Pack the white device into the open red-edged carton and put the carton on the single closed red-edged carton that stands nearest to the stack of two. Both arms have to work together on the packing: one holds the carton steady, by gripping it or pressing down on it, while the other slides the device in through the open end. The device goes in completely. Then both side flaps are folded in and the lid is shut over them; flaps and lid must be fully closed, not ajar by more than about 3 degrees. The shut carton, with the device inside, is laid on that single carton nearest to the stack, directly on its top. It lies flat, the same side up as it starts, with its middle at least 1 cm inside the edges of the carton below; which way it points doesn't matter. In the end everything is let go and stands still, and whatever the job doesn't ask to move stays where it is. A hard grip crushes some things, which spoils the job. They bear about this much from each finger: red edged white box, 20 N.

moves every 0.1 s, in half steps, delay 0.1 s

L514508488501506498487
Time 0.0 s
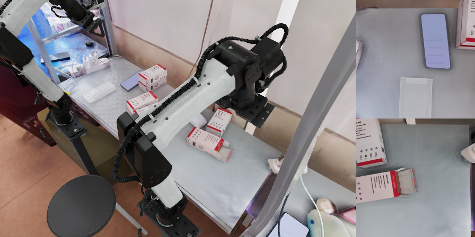C547 R547617363528589536575503434094 L414613479532586539575502434094

L528514477501512498487
L550522461501520496493
L561516450505524491500
L564512449506524487500
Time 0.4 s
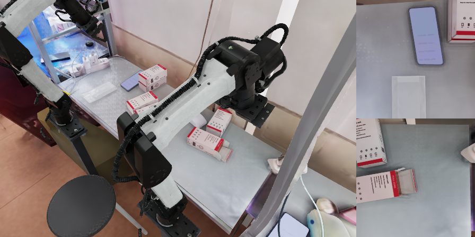C547 R547617363528589536575503434094 L419618475534588533569501428082

L565512451507524485500
L569514454507522485500
L572516451507524485500
L558506461507518485500
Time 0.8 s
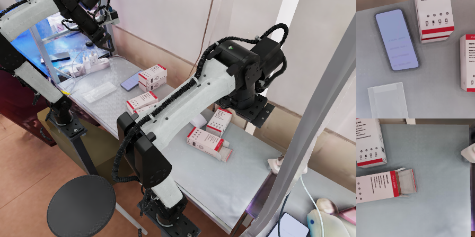C547 R547617363528589536575503434094 L429623466541587528557499418082

L554502466507516485500
L554500468507516483500
L558506461505518485500
L561508458505520485500
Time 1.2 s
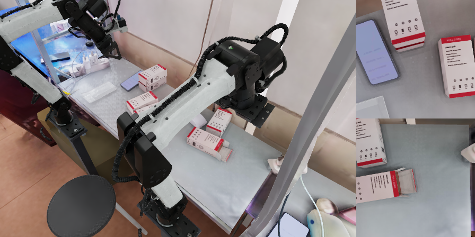C547 R547617363528589536575503434094 L438627459546586523547498412082

L563508459505520485500
L564508457503520484500
L565510459503520484500
L567512458503520484500
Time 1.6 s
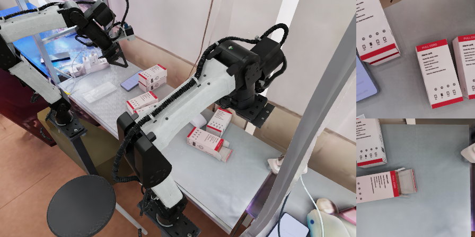C547 R547617363528589536575503434094 L446631452552584518535498407082

L569516459500522485500
L570520457500522487500
L572520455500522487500
L572520451498524487500
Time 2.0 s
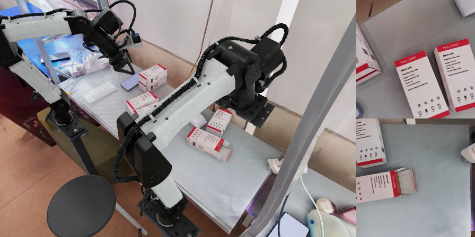C547 R547617363528589536575503434094 L454636445556582512525498403082

L572518451498526487500
L572518451498526487500
L573518445496528486500
L572518443498530487500
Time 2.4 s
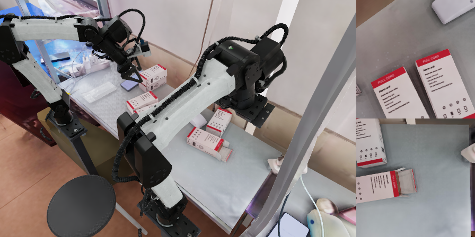C547 R547617363528589536575503434094 L463640439559580506514497401082

L572520443498532487500
L572520443498532487500
L571520440498532487500
L571520440498532487500
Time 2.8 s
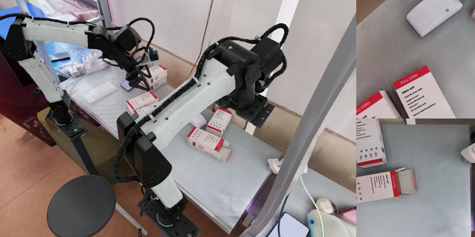C547 R547617363528589536575503434094 L473645432561579499502497400082

L571516438498534485500
L571514440496534484500
L573510439496534484500
L576506437497534482500
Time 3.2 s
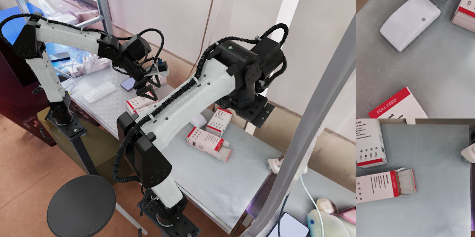C547 R547617363528589536575503434094 L481652425562578490489496401082

L581500433498536480500
L589494429498538479500
L593492428496540478500
L578488438496534480500
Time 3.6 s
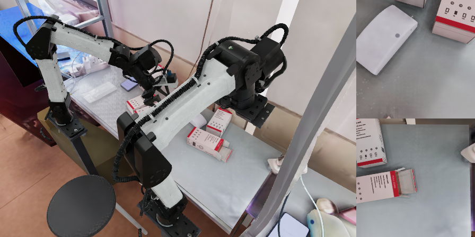C547 R547617363528589536575503434094 L490658417561577482476496403082

L571490440496532480500
L564490442497530482500
L566490443497530482500
L558490447496528484500
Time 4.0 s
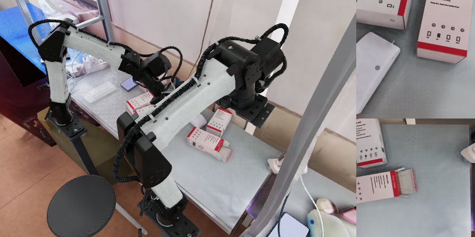C547 R547617363528589536575503434094 L499662411561575474464497407082

L548488454496524484500
L537482461496520486500
L535482462496518486500
L534482464495518488500
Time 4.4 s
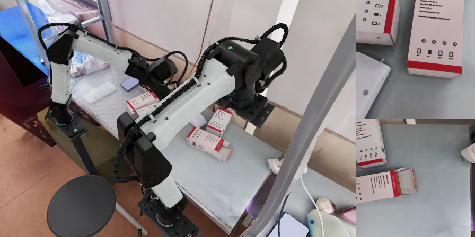C547 R547617363528589536575503434094 L503664407561574470458498409082

L534484464495518488500
L532486464495518488500
L530486465495518490500
L530486463495518490500
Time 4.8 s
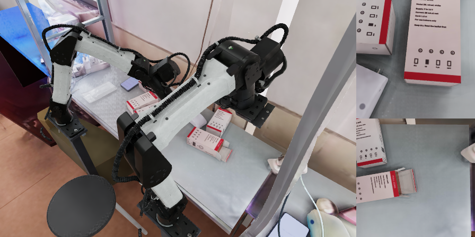C547 R547617363528589536575503434094 L506664406560573468455498411082

L527482466495516490500
L520482470495514490500
L516482474497512491500
L516482476497510491500
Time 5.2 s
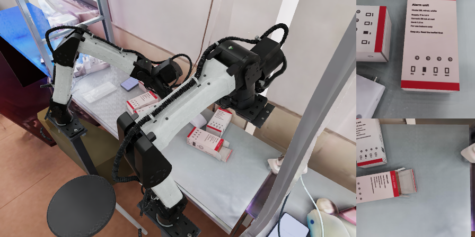C547 R547617363528589536575503434094 L508665404560572466452499412082

L516482476496510493500
L516482476496510493500
L515484479496508493500
L508490488497506495500
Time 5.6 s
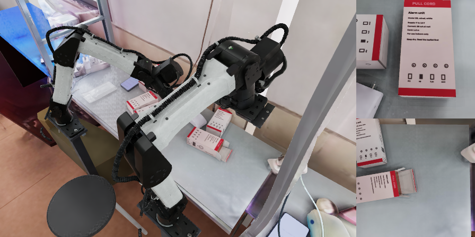C547 R547617363528589536575503434094 L509663402561571464450499413082

L504496495
hold
hold
hold
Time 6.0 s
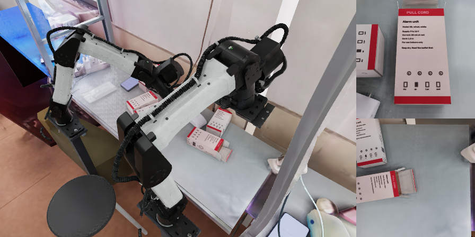C547 R547617363528589536575503434094 L510662401561569462448499415082

hold
L517512493499500498500
L535522481497500495500
L552536468494500492500
L558542455492498491500
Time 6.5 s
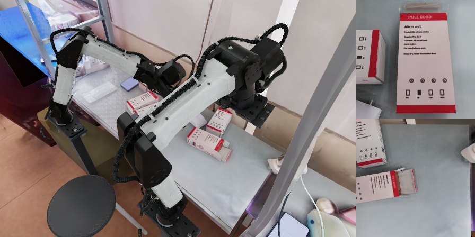C547 R547617363528589536575503434094 L513665400562568461447500415082

L542524467494498494500
L542518471492496491500
L545514476492494491500
L539512483494494492500
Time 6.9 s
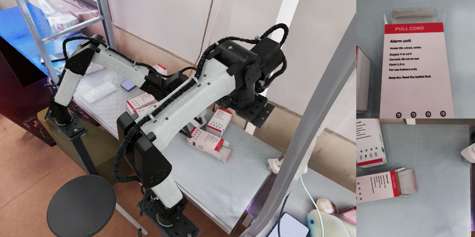C547 R547617363528589536575503434094 L519671394563566459445500416082

L528526484495494496500
L519530487496494499500
L517522493496492499500
L516522496498492499500
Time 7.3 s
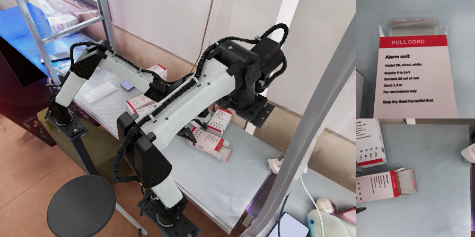C547 R547617363528589536575503434094 L523676390564563457445499416082

L515520500498492499500
L515518500498492499500
L512520502500492500500
L510518501500492500500
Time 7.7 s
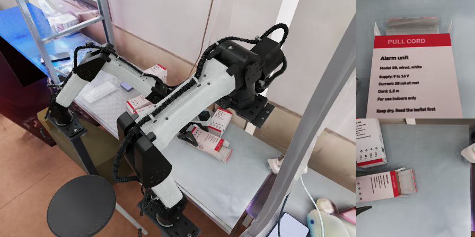C547 R547617363528589536575503434094 L525679390565563457445499416082

L510516501500492500500
L510518501500492500500
L510518503500492500500
L507514504500492500500
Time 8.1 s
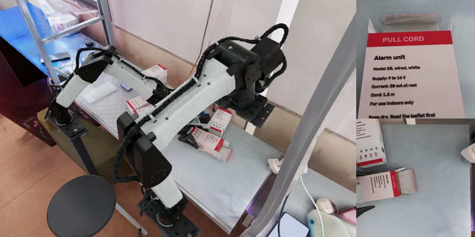C547 R547617363528589536575503434094 L526682389565563456445499417082

L506508506499492502500
L505504506499492502500
L505504506499492502500
L502506507501492502500
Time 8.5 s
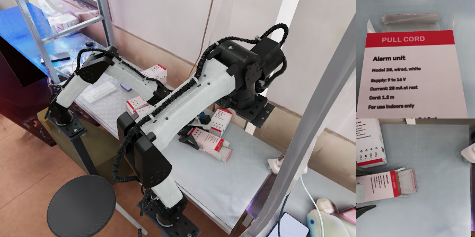C547 R547617363528589536575503434094 L526682388565562456445499417082

L502506507501492502500
L502506507501492502500
L503506505501494502500
L501504504
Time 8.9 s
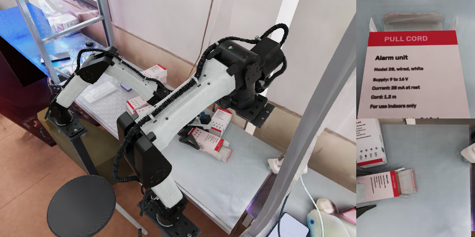C547 R547617363528589536575503434094 L526683389566562457447499415082

L501502502
hold
hold
hold
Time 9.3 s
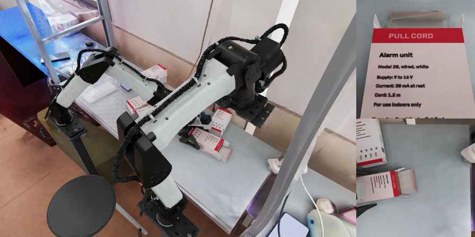C547 R547617363528589536575503434094 L526683389566563459448499415082

hold
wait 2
R500500500500500500480 L498502499500500500481
R500500500500500500480 L498502499500500500481
R499500502499502502489 L498502501500500500490
